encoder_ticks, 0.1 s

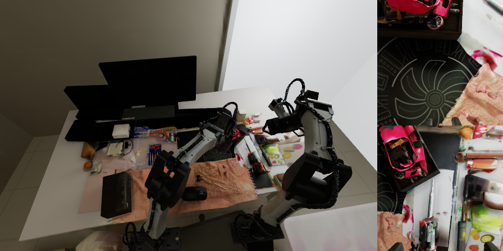R joints -30 100 97 -69 -21 -34, 363 -345 202, 43 18 -89, 17 -98 -11, 67. L joints -42 115 94 -42 5 6, 353 -130 108, 28 -37 -89, -76 -65 3, 17. Camera -49 63 804, 62 -4 -79, -9 -100 -2
1712,3183,3149,1260,1805,1658,67,1568,3354,3117,1566,2101,2111,17

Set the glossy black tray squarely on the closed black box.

1597,3091,3065,1268,1803,1567,66,1537,3503,3323,1547,2081,2098,16
